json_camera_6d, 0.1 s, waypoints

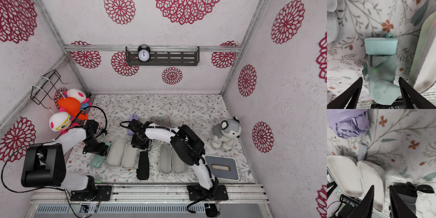R -163 237 873, -35 59 73, 93 28 23, 32. L -390 267 854, -1 67 75, 97 18 -15, 79. Camera 862, 0 -65 -76
{"right": {"position": [-0.163, 0.237, 0.873], "rotation": [0.067, -0.758, 0.649, 0.933, 0.278, 0.228], "gripper": 0.032}, "left": {"position": [-0.390, 0.267, 0.854], "rotation": [0.229, -0.725, 0.649, 0.973, 0.175, -0.148], "gripper": 0.079}}

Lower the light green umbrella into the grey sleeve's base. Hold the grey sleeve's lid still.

{"right": {"position": [-0.162, 0.246, 0.883], "rotation": [0.075, -0.766, 0.639, 0.936, 0.276, 0.220], "gripper": 0.031}, "left": {"position": [-0.390, 0.281, 0.868], "rotation": [0.231, -0.725, 0.649, 0.973, 0.177, -0.149], "gripper": 0.078}}
